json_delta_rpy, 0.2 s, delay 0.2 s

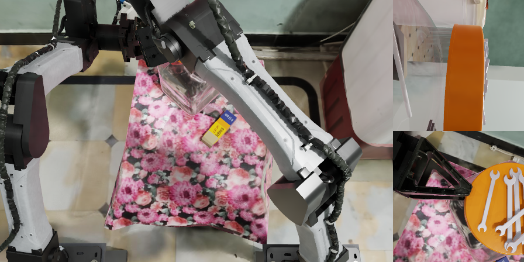R 401 26 345, 51 19 -84, 36 -93 1, 64. L 474 50 234, -2 -100 -7, 3 -7 100, 37. Camera 32 -37 919, 32 1 -95, 0 -100 -1

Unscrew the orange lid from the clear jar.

{"right": {"grip": 0.67}, "left": {"position": {"x": 0.0, "y": 0.2, "z": 0.0}}}
